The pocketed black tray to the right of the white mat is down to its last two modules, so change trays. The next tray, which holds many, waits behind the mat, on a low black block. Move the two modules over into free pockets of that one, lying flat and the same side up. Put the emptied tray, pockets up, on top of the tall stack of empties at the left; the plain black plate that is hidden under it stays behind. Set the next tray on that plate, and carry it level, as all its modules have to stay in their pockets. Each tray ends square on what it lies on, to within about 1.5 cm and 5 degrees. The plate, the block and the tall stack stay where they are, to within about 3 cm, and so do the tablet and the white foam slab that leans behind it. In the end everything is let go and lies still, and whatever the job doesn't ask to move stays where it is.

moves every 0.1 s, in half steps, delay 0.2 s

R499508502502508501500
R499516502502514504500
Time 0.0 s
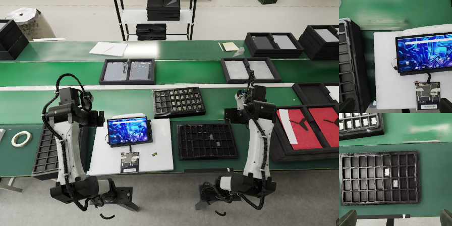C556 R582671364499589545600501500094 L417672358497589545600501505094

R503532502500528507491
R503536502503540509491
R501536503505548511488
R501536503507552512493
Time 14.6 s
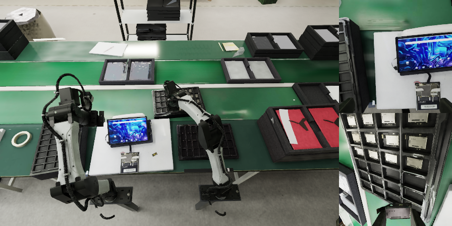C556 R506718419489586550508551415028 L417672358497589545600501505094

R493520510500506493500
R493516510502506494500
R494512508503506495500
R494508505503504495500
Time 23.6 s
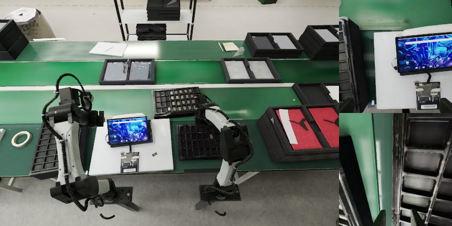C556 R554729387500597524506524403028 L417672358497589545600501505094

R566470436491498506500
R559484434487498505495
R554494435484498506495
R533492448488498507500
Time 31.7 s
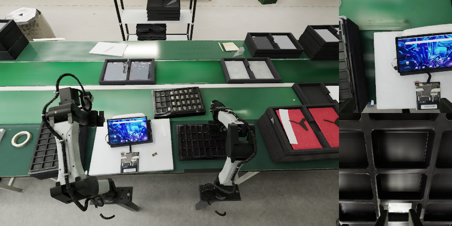C556 R571740373501600500504500400024 L417672358497589545600501505094

R499506494
R499504494
R499504494
R499504494
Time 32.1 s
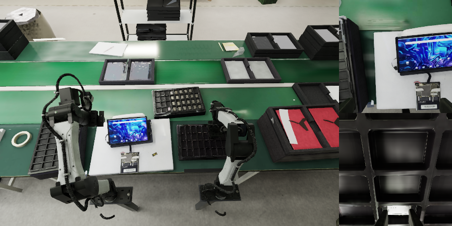C556 R571741373501600498504498400024 L417672358497589545600501505094

R499504494
R499504494
R499504494
R499504494
R501502496
R501502496
R501502496
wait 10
R501502496500500500512
R499502497500500500512
R499500497500500500507
hold
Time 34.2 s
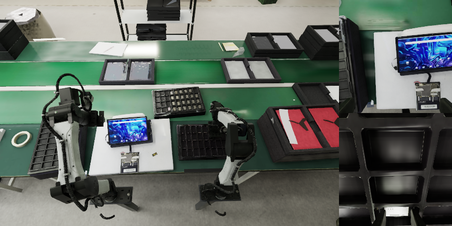C556 R571741372501600497504497400032 L417672358497589545600501505094

R499506497498500499500
R499512497496500499500
R499512497
R499516494
R500518493493500500500
R498520492493500500500
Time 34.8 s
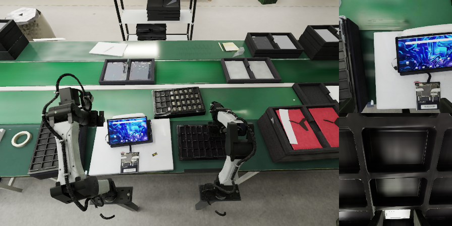C556 R571742372501600496504496400035 L417672358497589545600501505094

R498522492493500500500
R500524490491500499500
R500524490491500499493
R498522492491500499493
R500520490493500500490
R499518487491500499494
R499518487491500499495
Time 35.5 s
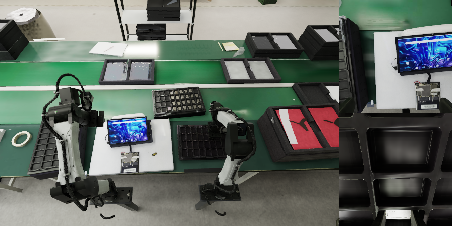C556 R571742373501600497504497400028 L417672358497589545600501505094

R500518486491500499495
R497518486490500500500
R497518486490500500506
R497518486490500500500
R500518486491500499500
R500518486491500499500
R500518486491500499500
R499492494500500500500
R498468503510500500500
R499442509519500501500
R499416516529500500500
R475416536535500502500
R454432553534500504500
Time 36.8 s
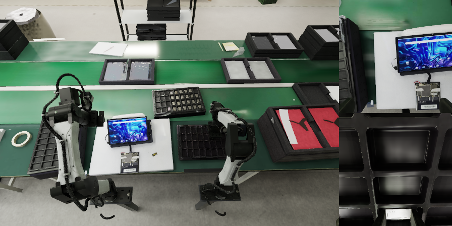C556 R571739373501600501504501400028 L417672358497589545600501505094

R445454557527500504500
R431458569529498503500
R426456580532498503500
R420458586532498503500
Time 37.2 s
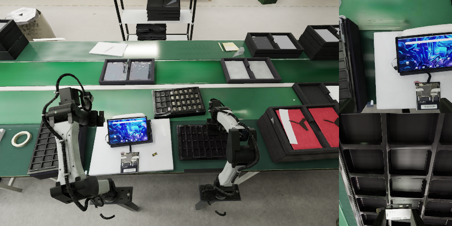C556 R565733376500600509504509400028 L417672358497589545600501505094

R418462585532500503500
R420462586532502503500
R421460584533502501500
R422456587536502500500
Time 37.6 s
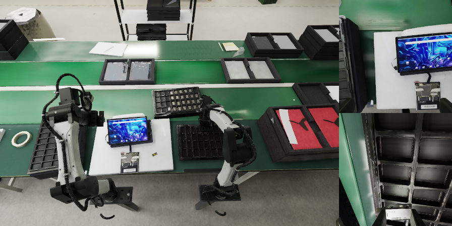C556 R554730382497599516506516401028 L417672358497589545600501505094

R422454587536502500500
R420454586537502503500
R419454587537502503500
R417454586537502503500
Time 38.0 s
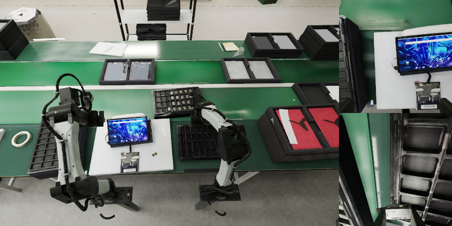C556 R541727390496597524507525403028 L417672358497589545600501505094

R415452585537502503500
R414450584538502504500
R412448583538502504500
R412448583537502506500
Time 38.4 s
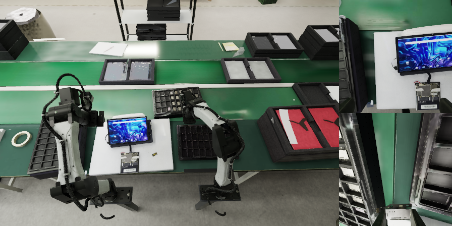C556 R529725397494594532507533406028 L417672358497589545600501505094

R411446585537502506500
R412446583537502506500
R410446582537502506500
R409446576537502506500
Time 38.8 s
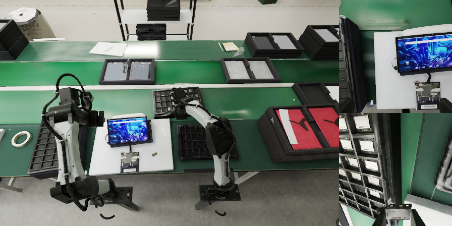C556 R518723404492592539508540409028 L417672358497589545600501505094

R409446576536500508500
R413456571533500505500
R418464567529502503500
R438470555526502501500
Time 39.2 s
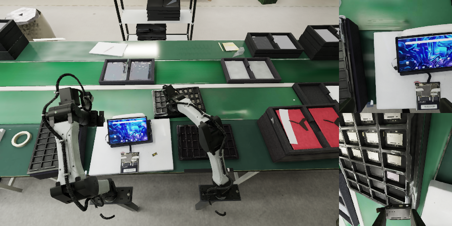C556 R504720413489587548509549413028 L417672358497589545600501505094

R460488538518502498500
R478498526512504496500
R482502526512504496500
R481500524511502498500
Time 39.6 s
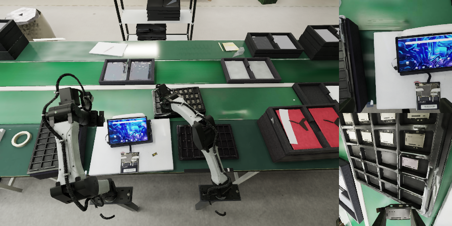C556 R498722417490585551509552415028 L417672358497589545600501505094

R483490522513502499500
R480484523513502499500
R480484523514502500500
R481486521514500500500
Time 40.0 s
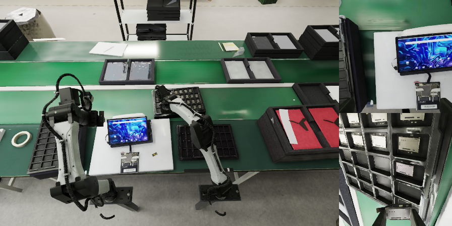C556 R498726417492587549510550414028 L417672358497589545600501505094

R485490519513498499500
R489494517510498500500
R489496517508496498500
R489496517508496498500
R489496517510496500500
R489492517510496500500
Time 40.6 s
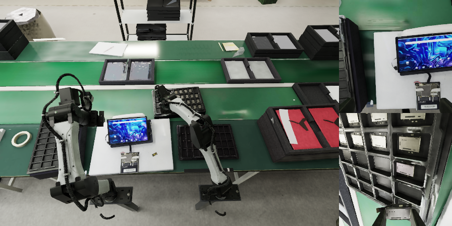C556 R498726417492587549510549414028 L417672358497589545600501505094

R487490515510496500500
R487490515510496500500
R489490517510496500500
R489490517510496500500
R489490517510496500500
R487490515510496500500
R487490515510496500500
R489490517509498501500
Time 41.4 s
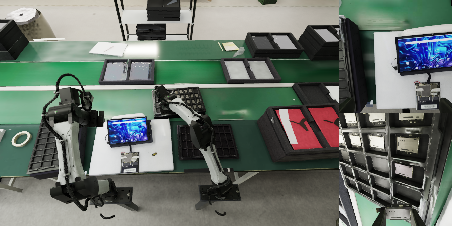C556 R498727417492587549510549414028 L417672358497589545600501505094

R489490517509498501500
R487490515511498502500
R487488515511498502500
R489488517511498502500
R489488517511498502500
R489488517511498502500
R487488515511498502500
R487488515511498502500
R490490515509498501500
R491490513507498500500
